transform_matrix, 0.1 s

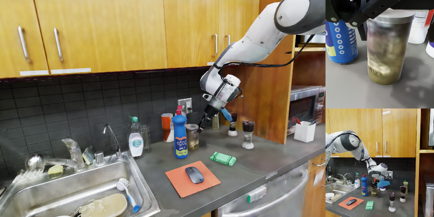R 705 59 113, 34 44 -83, 80 -60 1, 87. Camera -21 575 441, 90 -38 -21, -40 -91 -8
matrix: 0.494 0.799 0.343 0.705 0.667 -0.601 0.440 0.059 0.558 0.011 -0.830 0.113; gripper: 0.087

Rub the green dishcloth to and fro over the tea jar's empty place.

matrix: 0.580 0.757 0.301 0.653 0.668 -0.654 0.355 0.042 0.465 -0.005 -0.885 0.127
